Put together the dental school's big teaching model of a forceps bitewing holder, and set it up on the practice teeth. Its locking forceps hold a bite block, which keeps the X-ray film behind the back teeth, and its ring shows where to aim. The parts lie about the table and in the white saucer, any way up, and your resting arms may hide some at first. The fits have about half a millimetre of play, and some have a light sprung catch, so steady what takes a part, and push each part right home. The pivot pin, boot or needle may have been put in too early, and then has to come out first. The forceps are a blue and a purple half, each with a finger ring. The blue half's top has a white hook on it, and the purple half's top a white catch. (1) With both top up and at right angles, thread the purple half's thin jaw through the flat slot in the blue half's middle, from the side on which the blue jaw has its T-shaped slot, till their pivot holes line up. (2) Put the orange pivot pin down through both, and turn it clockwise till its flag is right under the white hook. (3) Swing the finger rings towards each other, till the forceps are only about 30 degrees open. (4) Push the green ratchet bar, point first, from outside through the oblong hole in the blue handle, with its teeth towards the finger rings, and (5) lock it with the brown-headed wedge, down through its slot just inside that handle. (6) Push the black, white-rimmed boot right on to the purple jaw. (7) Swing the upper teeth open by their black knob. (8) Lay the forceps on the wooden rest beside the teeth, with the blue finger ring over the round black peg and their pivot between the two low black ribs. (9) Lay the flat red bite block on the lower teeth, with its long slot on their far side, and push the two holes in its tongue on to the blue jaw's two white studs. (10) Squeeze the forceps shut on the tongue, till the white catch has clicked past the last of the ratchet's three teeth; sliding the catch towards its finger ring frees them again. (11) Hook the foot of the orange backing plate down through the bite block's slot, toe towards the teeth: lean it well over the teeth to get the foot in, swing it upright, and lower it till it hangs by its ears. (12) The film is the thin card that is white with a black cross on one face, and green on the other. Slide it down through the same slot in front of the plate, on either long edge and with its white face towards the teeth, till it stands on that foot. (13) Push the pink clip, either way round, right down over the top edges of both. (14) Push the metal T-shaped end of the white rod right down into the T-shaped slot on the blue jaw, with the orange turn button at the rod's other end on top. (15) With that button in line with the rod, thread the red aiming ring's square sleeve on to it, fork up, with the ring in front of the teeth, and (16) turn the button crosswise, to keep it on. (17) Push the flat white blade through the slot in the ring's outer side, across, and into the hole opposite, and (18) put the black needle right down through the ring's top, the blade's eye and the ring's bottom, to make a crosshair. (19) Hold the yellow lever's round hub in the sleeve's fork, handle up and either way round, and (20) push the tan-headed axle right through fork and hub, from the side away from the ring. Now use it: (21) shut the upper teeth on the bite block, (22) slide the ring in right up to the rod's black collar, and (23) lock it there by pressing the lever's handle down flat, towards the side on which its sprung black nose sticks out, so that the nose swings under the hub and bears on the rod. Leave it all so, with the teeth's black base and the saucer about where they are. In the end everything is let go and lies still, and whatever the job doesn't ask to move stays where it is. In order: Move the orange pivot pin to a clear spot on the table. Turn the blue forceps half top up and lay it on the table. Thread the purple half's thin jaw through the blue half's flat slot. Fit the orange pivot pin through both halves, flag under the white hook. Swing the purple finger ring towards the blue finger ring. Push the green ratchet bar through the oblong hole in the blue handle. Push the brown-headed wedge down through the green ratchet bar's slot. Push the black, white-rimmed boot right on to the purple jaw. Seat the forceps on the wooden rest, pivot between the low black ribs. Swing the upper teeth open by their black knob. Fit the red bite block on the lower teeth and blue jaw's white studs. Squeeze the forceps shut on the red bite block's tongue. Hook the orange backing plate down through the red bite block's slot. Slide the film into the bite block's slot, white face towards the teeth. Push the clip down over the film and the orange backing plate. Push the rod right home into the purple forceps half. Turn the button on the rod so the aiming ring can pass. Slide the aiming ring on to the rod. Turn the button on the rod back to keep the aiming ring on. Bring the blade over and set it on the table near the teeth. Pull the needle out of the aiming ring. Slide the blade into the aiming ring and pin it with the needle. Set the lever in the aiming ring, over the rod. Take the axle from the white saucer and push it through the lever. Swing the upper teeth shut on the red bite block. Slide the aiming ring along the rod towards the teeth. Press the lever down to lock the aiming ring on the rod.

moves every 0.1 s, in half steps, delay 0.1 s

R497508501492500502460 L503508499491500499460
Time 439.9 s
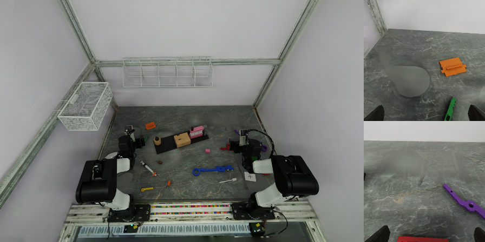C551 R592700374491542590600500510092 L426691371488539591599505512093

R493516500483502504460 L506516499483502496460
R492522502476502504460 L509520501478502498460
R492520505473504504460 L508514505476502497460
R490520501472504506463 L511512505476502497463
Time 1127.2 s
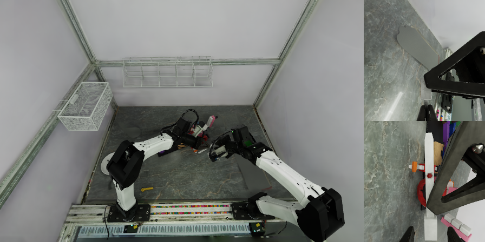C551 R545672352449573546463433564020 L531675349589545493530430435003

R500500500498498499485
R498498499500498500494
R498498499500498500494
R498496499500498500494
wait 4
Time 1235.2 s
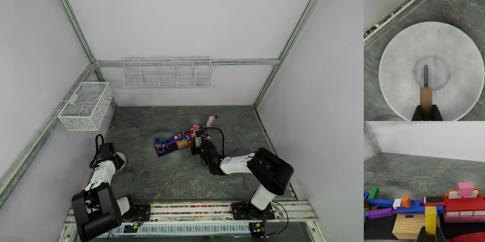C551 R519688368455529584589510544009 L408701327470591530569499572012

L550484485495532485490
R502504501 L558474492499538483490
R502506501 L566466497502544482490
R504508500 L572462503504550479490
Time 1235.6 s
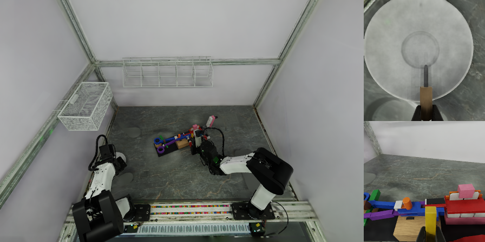C551 R519687368454528585589511544009 L413700324482594530579495561012

R504510500 L578460507502554478490
R506508499 L583464508503556476490
R504508498 L586466507503556476490
R502508497 L587468508502556475490
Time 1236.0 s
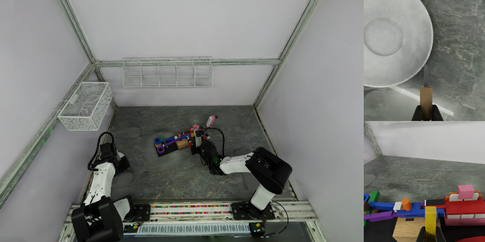C551 R519688369454527585589511544009 L422697325501595532591486540012

R501506498 L586466510503554476490
L587466513503554473490
L587468513503554473490
L588470514503554473490
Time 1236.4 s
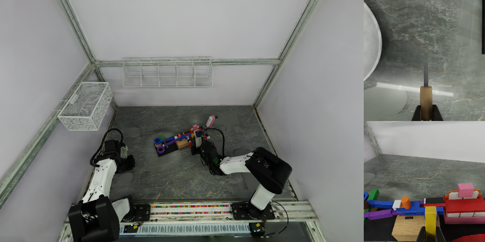C551 R519688369455528585589511544009 L432694328520594529595475516012

L588470514503556473490
L590470515503554473490
L589470517504554472490
L592470516504554472490
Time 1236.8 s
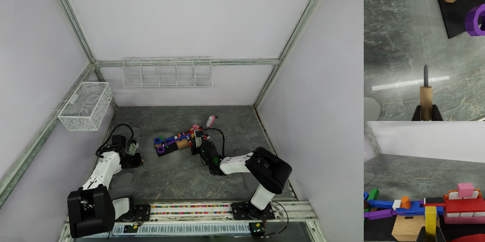C551 R519688369455528585589511544009 L443693331537591519593464492012

L590472515502554471490
L591472518502554471490
L591472518502554471490
L592472519502554468490
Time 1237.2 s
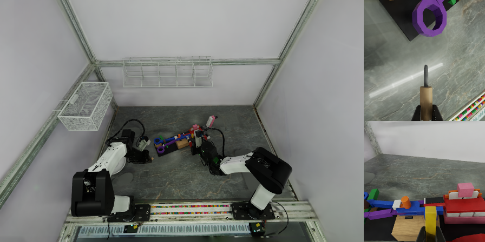C551 R519688369455528585589511544009 L454692336550586506583454469012

L594472517502554468490
L594474517500552467490
L594476517497552467490
L593478522496552469490
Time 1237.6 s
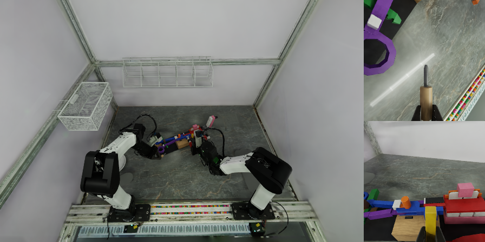C551 R519688369455528585589511544009 L467693343560579490566444450012

L593482526496550469490
L568480513496536476490
L562484514495530478490
L561486520494528480490
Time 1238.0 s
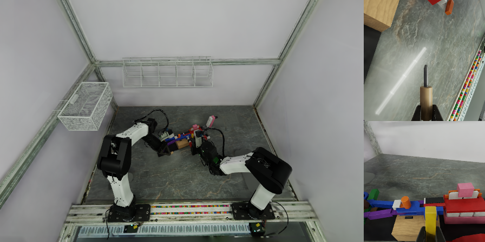C551 R519688369455528585589511544009 L478694350563574476549438439012

L568490532495528478490
L555492518495522482490
L542490508493514486490
L533486507493510488490
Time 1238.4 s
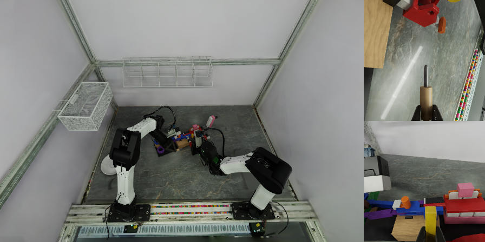C551 R519688369455528585589511544009 L486697357563571469539436434012

L535488513493508488490
L531490511493506488490
L528490504492506490490
L521486497494504491490
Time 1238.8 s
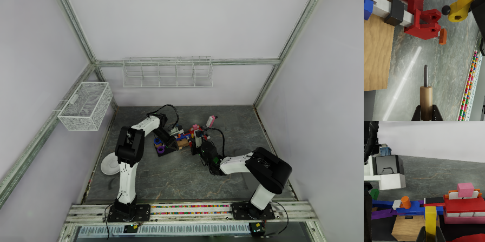C551 R519688369455528585589511544009 L489698361564570467536435433012

L521486497494504491490
L520486499494504491490
L522488502495504490490
L522490502495504490490
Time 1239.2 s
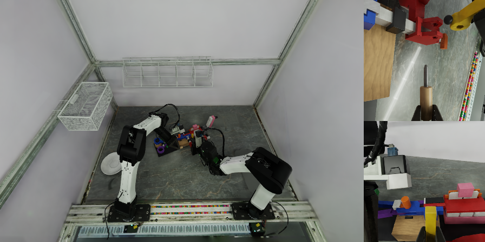C551 R519688369455528585589511544009 L491698363564569466535435432012

L521488497494504491490
L518486495495504492490
L514484493495504492490
L513484491494502491490
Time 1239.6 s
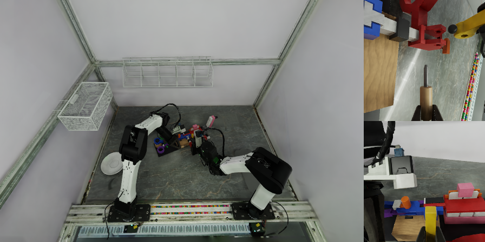C551 R519688369455528585589511544009 L492699364564569466534435432012

L513484491494502491490
L513484491494502491490
L510488492494502494490
L507492493
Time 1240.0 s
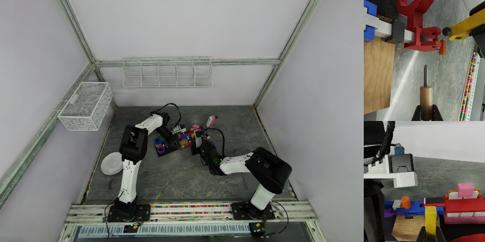C551 R519688369455528585589511544009 L493698363565567464532433433012

L503494495
hold
hold
hold
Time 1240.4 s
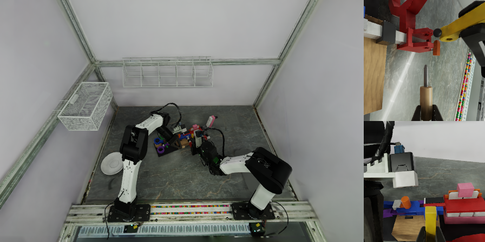C551 R519688369455528585589511544009 L493697363566566463531432434012

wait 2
R500506500
R499510502503502499491
R499516502
R499514502503500499491
R499506502
